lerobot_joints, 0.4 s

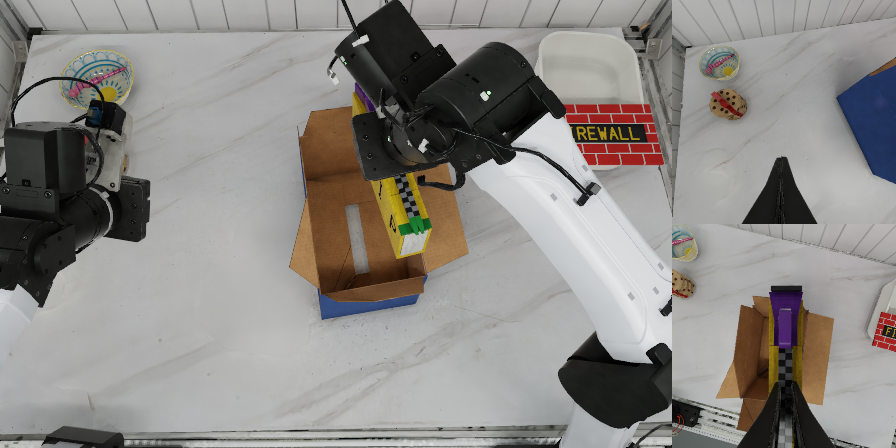R joints 41 110 129 -86 11 24, 336 -57 282, 43 11 -90, 25 -97 0, 13. L joints -7 68 61 -43 2 2, 324 257 199, 62 -12 -77, -18 -98 1, 0. Camera -7 6 846, 40 0 -91, -1 -100 0
{"right_j1.pos": 41.1, "right_j2.pos": 109.7, "right_j3.pos": 129.5, "right_j4.pos": -85.8, "right_j5.pos": 11.5, "right_j6.pos": 24.2, "right_grip.pos": 14, "left_j1.pos": -6.8, "left_j2.pos": 68.0, "left_j3.pos": 61.0, "left_j4.pos": -43.1, "left_j5.pos": 2.5, "left_j6.pos": 2.0, "left_grip.pos": 0}

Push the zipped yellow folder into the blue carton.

{"right_j1.pos": 40.6, "right_j2.pos": 108.6, "right_j3.pos": 121.5, "right_j4.pos": -78.6, "right_j5.pos": 14.9, "right_j6.pos": 28.8, "right_grip.pos": 0, "left_j1.pos": -6.8, "left_j2.pos": 68.0, "left_j3.pos": 61.0, "left_j4.pos": -43.1, "left_j5.pos": 2.5, "left_j6.pos": 2.0, "left_grip.pos": 0}
